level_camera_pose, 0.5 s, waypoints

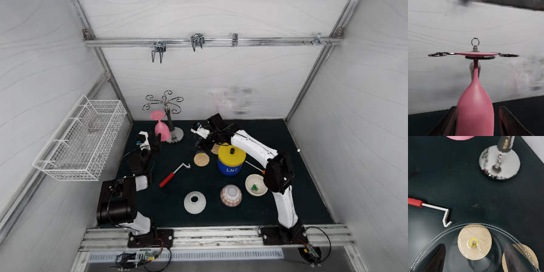R -20 719 550, -60 74 29, 42 0 91, 70. L -252 642 545, 23 -22 95, 97 -1 -24, 48. Camera 888, 0 77 64, 100 0 0
R495680387440574529542500591070 L437660386523478595597499476048

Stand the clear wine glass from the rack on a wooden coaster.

R495680388440574529542499591064 L436660386522476595597500478049
